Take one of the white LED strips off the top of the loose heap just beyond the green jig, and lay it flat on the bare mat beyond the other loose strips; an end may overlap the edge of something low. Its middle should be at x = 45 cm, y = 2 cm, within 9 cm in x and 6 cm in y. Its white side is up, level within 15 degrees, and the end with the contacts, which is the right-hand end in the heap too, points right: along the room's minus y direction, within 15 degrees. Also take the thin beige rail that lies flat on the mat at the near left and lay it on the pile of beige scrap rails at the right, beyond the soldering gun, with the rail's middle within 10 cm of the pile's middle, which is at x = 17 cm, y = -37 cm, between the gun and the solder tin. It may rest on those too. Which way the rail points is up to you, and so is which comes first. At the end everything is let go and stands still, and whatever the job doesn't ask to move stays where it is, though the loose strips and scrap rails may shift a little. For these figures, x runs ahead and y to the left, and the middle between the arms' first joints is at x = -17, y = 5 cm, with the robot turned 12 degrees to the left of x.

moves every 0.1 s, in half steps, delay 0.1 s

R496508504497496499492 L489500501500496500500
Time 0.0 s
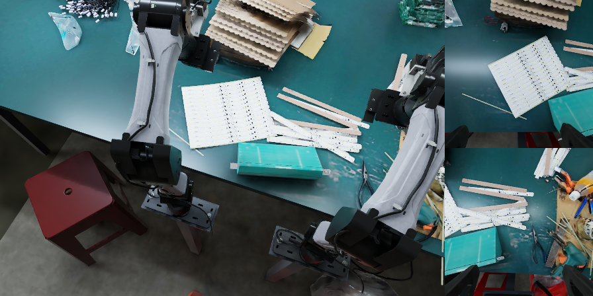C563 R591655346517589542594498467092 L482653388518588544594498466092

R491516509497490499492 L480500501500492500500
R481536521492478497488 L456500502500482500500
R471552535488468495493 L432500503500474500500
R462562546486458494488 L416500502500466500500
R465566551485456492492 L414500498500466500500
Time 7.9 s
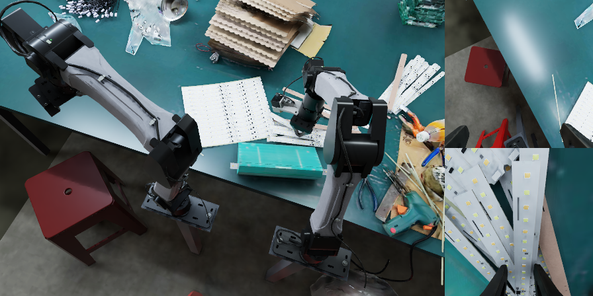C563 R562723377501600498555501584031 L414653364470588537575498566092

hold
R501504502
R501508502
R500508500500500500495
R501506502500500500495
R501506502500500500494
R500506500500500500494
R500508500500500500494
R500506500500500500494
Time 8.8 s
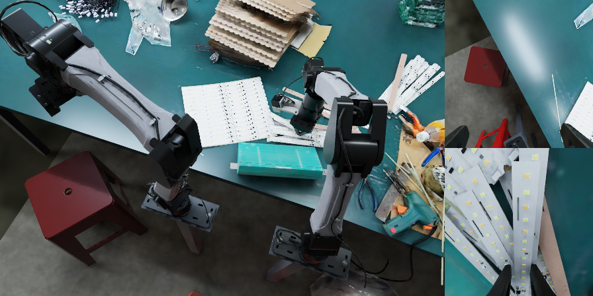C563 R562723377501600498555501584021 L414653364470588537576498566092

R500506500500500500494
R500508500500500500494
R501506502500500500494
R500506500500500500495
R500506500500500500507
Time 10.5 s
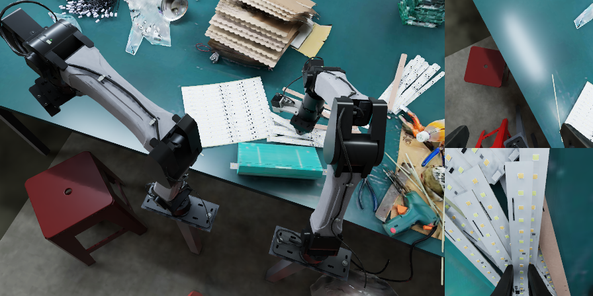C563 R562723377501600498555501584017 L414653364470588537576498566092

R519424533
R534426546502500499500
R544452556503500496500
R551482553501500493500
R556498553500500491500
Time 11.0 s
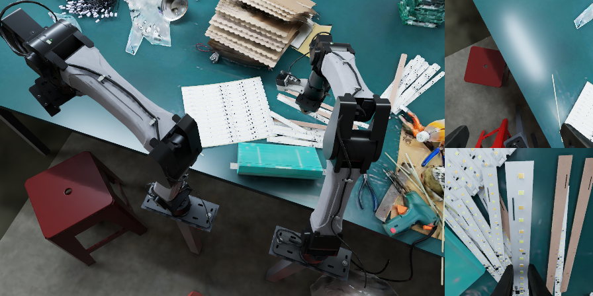C563 R565709389502600506554494584017 L414653364470588537576498566092

R553502561508500489500
R553500570515500486500
R553500574521500485500
R543500563519500488500
R547500572522500487500
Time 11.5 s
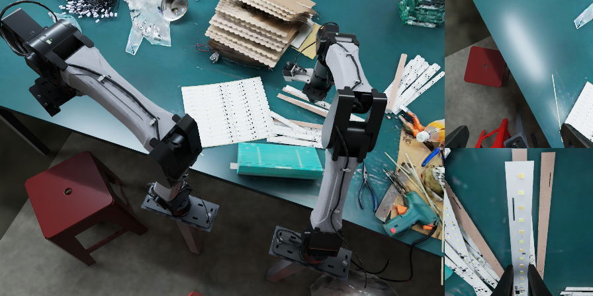C563 R572710400508599510552487584017 L414653364470588537576498566092

R551500584526500485500
R558498598531500482500
R548498579527502487500
R550502578525502487500
R554504585527502487500
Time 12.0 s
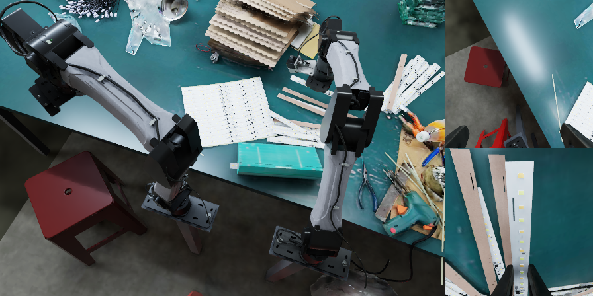C563 R578711411515597520550475583017 L414653364470588537576498566092

R556506593529502486500
R555520582523502488500
R548526570518502491500
R544524561515502495500
R537518551513504496500
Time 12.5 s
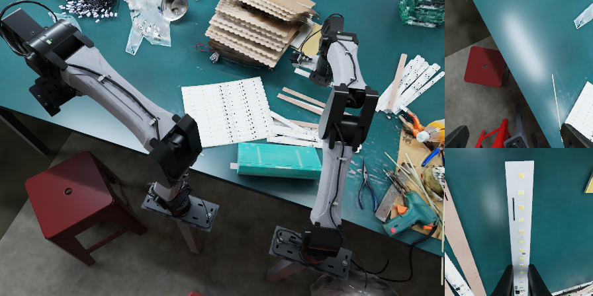C563 R584716422519594528547466581017 L414653364470588537576498566092

R531514540513504496500
R527512531512504496500
R525512528512502496500
R525516528510504497500
R524518526510504497500
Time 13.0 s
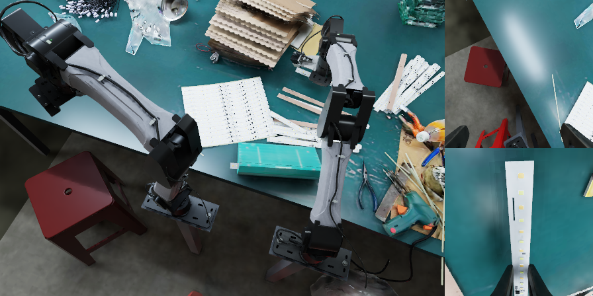C563 R586720426520593530547464581017 L414653364470588537576498566092

R523514524510504497500
R523510524512504496500
R522510522512504496500
R522512518510504497500
R522514513508504498500
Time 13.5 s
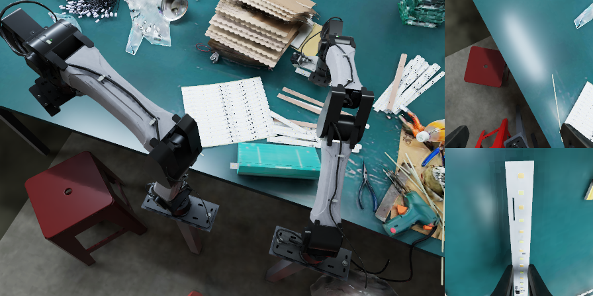C563 R586722428520593531547463580017 L414653364470588537576498566092

R521510512505504497500
R521508512505504497500
R521508512505504497500
R520506512506504499500
R520506512506504499500
R520506512506504499500
R520506512506504499500
R520506512506504499500
R517506512506504499500
R513502512505502497500
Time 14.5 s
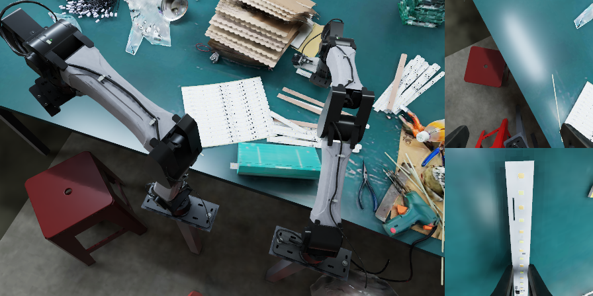C563 R588724428521593531547463580017 L414653364470588537576498566092

R504498509
R499498507
R498498505
R498498505
R497498504
R497498504
R497498504
R499498503
R497498504
hold
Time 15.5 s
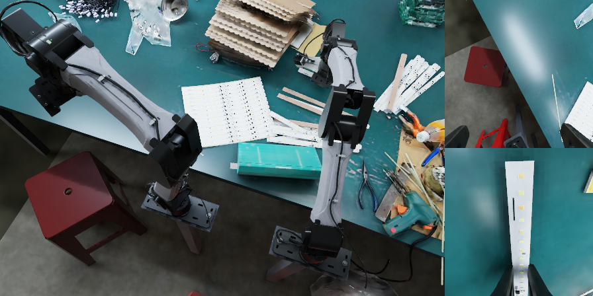C563 R589724429522592533548461579017 L414653364470588537576498566092

hold
hold
R496500502502500499514
R498500501502500499514
R500500500500500500509
hold
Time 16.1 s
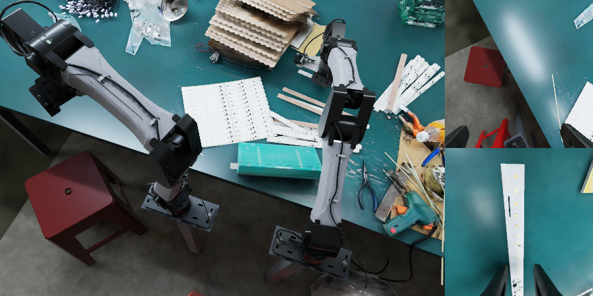C563 R590724430522592533548460578030 L414653364470588537576498566092

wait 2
R495488494
R493478490
R485450479
R478424466
R455402451496502506500
R434376444498502510500
R415376446500504513500
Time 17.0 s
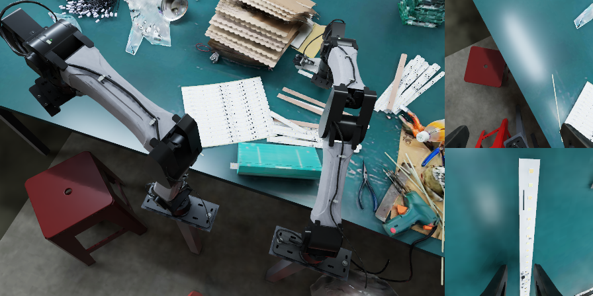C563 R589723427522593530548463580030 L414653364470588537576498566092

R407394444498506514500
R407420439493506517500
R433448446492506515500
R432456445493508517500
R423454445494508519500
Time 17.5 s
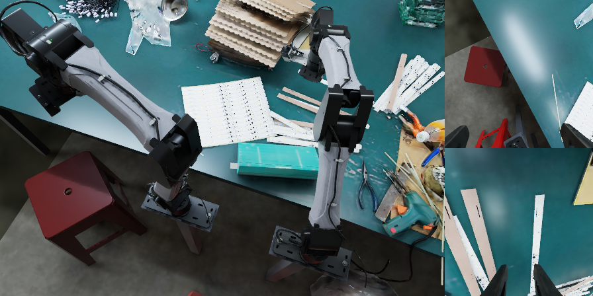C563 R574709421518594529550466580030 L414653364470588537576498566092

R410444445496508520500
R394442448498504519500
R390448446498504519500
R394458446498506519500
R426464454499508516500
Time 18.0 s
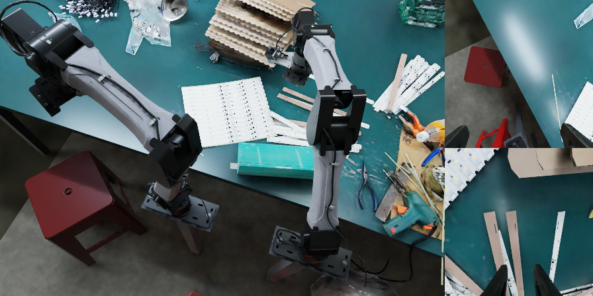C563 R558706414513596526553471580030 L414653364470588537576498566092

R429464457498508514500
R425462457498508514500
R411462451499508516500
R425460453498504514500
R422460452499506516500
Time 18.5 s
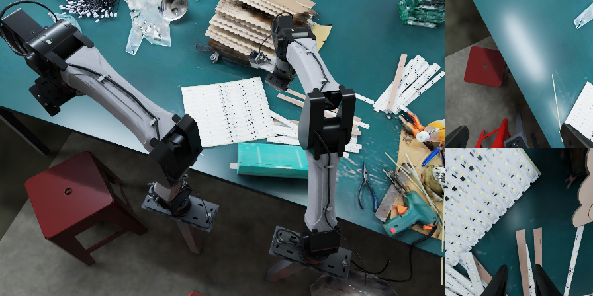C563 R546707411511597524555475579030 L414653364470588537576498566092

R424458455499508516500
R414462449497508517500
R431462456498506514500
R424462451496504515500
R425462448496506515500
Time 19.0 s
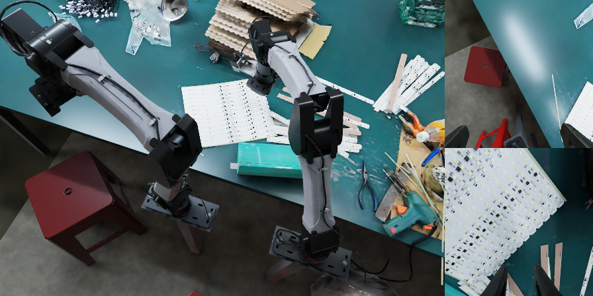C563 R532707406507597523557478579030 L414653364470588537576498566092

R416462444495508516500
R433462451496506513500
R430462450496506513500
R428462451496508515500
R417462450495508516500
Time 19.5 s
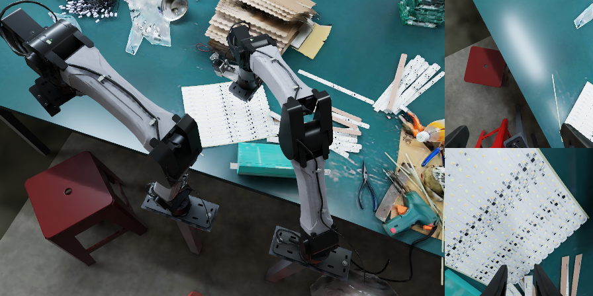C563 R517708401503598521558481579030 L414653364470588537576498566092

R432462458496506515500
R428462458496506515500
R426468459495508516500
R415470455494508514500
R431474461493506513500
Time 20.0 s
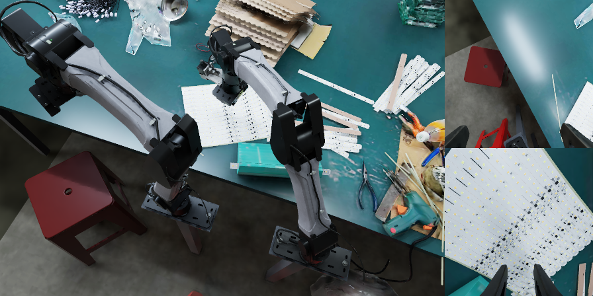C563 R504705396499598521560484578030 L414653364470588537576498566092

R427492456490506512500
R429508453485506510500
R419512451485506510500
R438508457487506509500
R435508454487506511500
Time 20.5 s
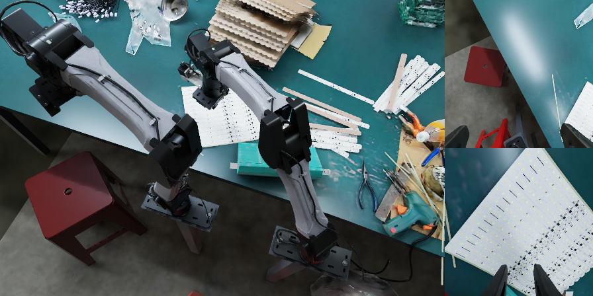C563 R489704391494598521562487578030 L414653364470588537576498566092

R435510454487506511500
R423518454489506510500
R439516459488506508500
R433518455488504508500
R436516461489506510500
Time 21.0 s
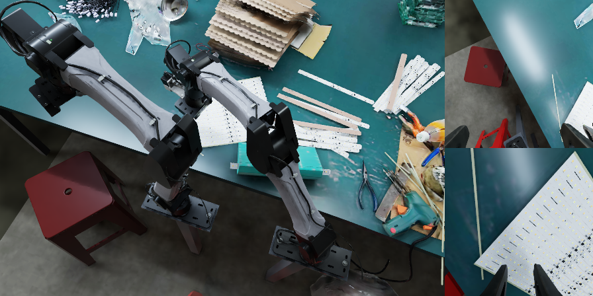C563 R477708385492598518562491578030 L414653364470588537576498566092

R435516463491506509500
R443516462491506509500
R449516465491504509500
R459514471493504508500
R463514480493506508500
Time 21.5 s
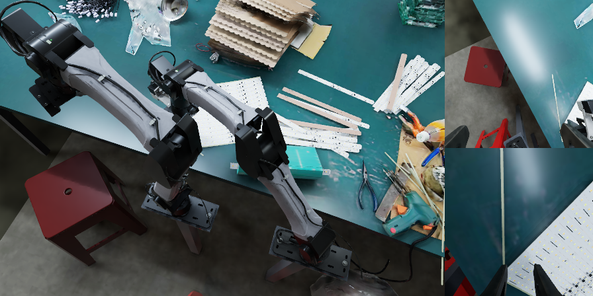C563 R468712380490598516563494577030 L414653364470588537576498566092

R466514486495504507500
R466510486496504509500
R470506484496502509500
R473500487496502509500
R478506487496502509500
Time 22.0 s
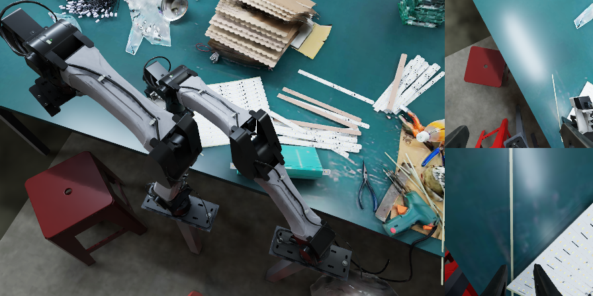C563 R465715379490598515564495576030 L414653364470588537576498566092

R480512488495502507500
R483514488495502507500
R486516485494502505500
R489516483493500504500
R488514481493500504500
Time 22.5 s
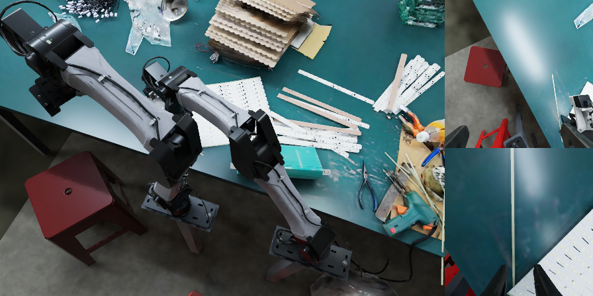C563 R463716380488598516565495576030 L414653364470588537576498566092

R488510481493500504500
R490512480493500504500
R490512480492500502500
R492510479492500502500
R491508482493500504500
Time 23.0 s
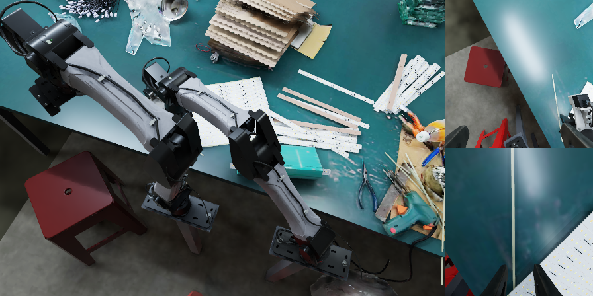C563 R463716380488598516565495576030 L414653364470588537576498566092

R491506482493500504500
R491506482493500504500
R491506482493500504500
R491508482493500504500
R491506482493500504500
R492506484493500504500
R493504486495500503500
R494504487
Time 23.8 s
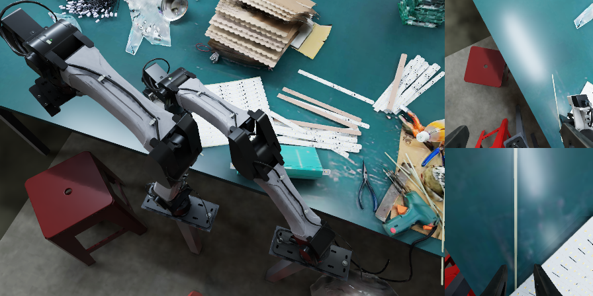C563 R463717379487598515565496576030 L414653364470588537576498566092

R494504487
R494504487
R496504487
R494504487
R496504487
R494504487
R494504487
R494502487
R494502487
R489510487495502503500
R485520487496502504500
R480528488494502505500
R478538487494502505500
R481536489494502505500
R487534488493502504500
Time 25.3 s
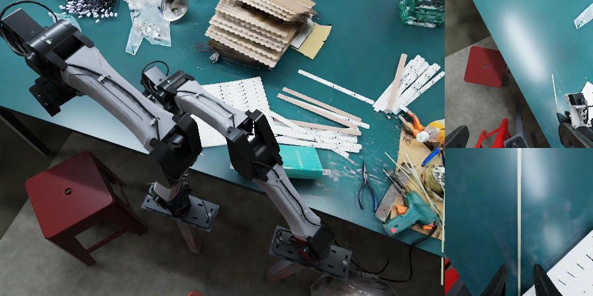C563 R461720379486598515565498576030 L414653364470588537576498566092

R490528489495502503500
R493524490
R495526489
R494526487
R494526487
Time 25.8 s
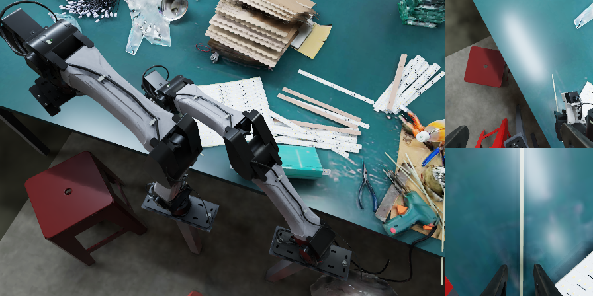C563 R461723379486598514566498575030 L414653364470588537576498566092

R494526487
R494526487
R494518487
R494524487
R496530487
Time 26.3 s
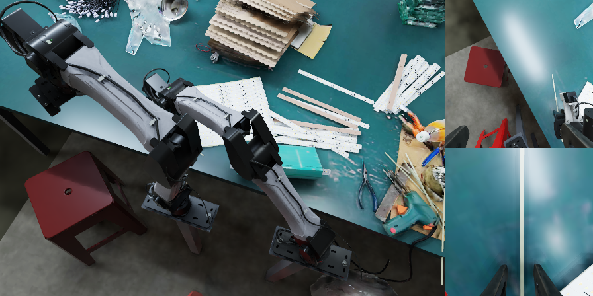C563 R461726378486598514566498575030 L414653364470588537576498566092

R496534487
R496532487
R496532487
R496534487
R496532487
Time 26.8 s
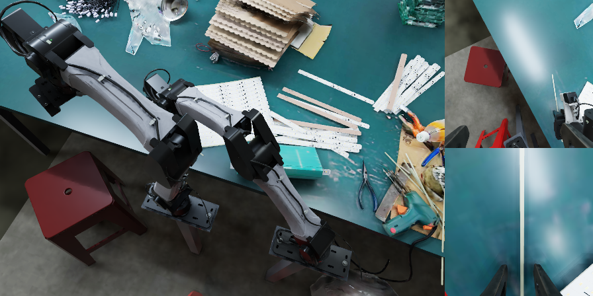C563 R461726378485598515566498575030 L414653364470588537576498566092

R496532487
R496532487
R496532487
R496534487
R496532487494500501495
R496532487494500501495
R497532486496500500494
R500532487496500500494
R500532487495500498494
R504532485494500496494
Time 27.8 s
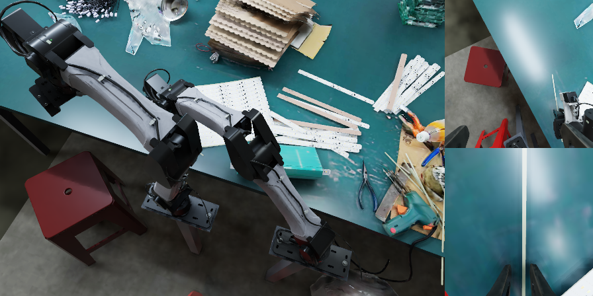C563 R460726378483597516566499575021 L414653364470588537576498566092

R505532484494500496494
R505532484492500497494
R507532483491500496494
R509534482491500496495
R508532480491500496495
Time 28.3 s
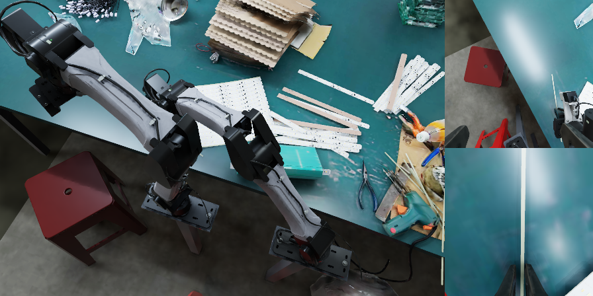C563 R459726379482597516566499575011 L414653364470588537576498566092

R508532480491500496495
R510534479490500494495
R511534481492500493500
R511532481492500493500
R511532481492500493500
R511532481492500493507
R511532481492500493500
R511534481492500493500
R511532481492500493500
R511532481492500493500
R511532481492500493500
R511532481492500493500
R511532481492500493500
R506526481493500495500
R503518483494500496500
R493506477495500498500
R482496473497502499500
R475490463
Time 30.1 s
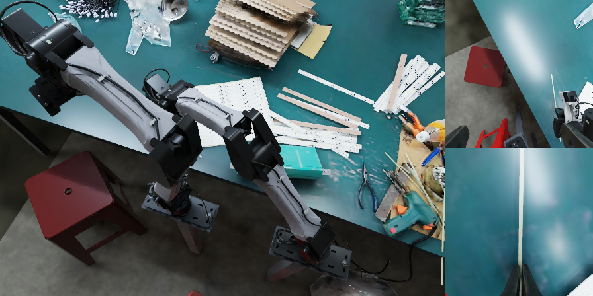C563 R459726379482597516566500575004 L414653364470588537576498566092

R468484454
R474464457
R487444466
R515416477498504501500
R539396485499508503500
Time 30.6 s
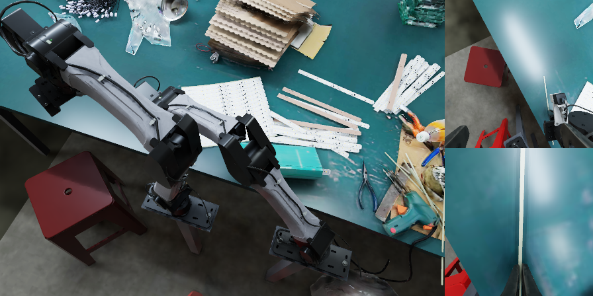C563 R454725372483597515565500576005 L414653364470588537576498566092

R574374483502514504500
R599354479504518504500
R582372490506516508500
R577392497506516508500
R576422491504516504500
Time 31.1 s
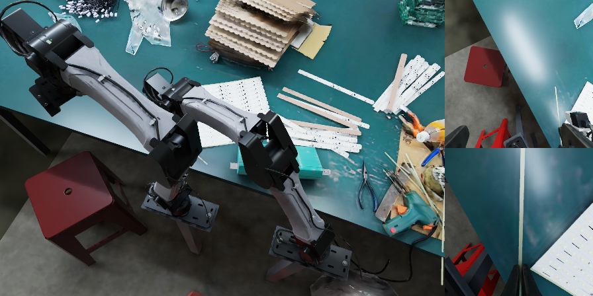C563 R465712367485598514569501572005 L414653364470588537576498566092

R588434483501516502500
R565434492504514504500
R565424496509514509500
R573426490508514507500
R589430485508516507500
